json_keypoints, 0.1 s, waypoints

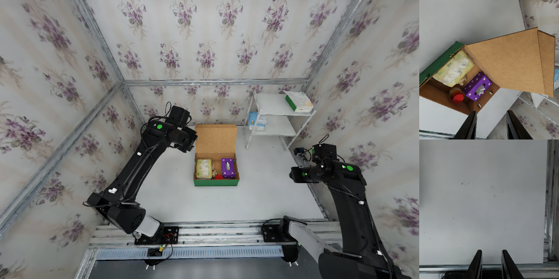R 208 -349 203, 38 -4 -93, 0 -100 4, 23. L 344 127 290, 47 -33 -82, 67 -48 57, 34. Camera -56 59 788, 64 -1 -77, -2 -100 1
{"right": {"points": [162.6, -344.7, 314.1, 207.9, -327.6, 202.2, 207.9, -370.8, 203.9]}, "left": {"points": [288.1, 166.6, 388.9, 361.9, 114.2, 305.6, 326.0, 139.9, 275.0]}}

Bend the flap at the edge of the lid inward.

{"right": {"points": [174.0, -346.1, 311.7, 223.1, -324.7, 202.1, 223.1, -368.6, 202.3]}, "left": {"points": [306.5, 161.9, 398.4, 382.9, 105.8, 320.0, 346.9, 128.6, 287.1]}}
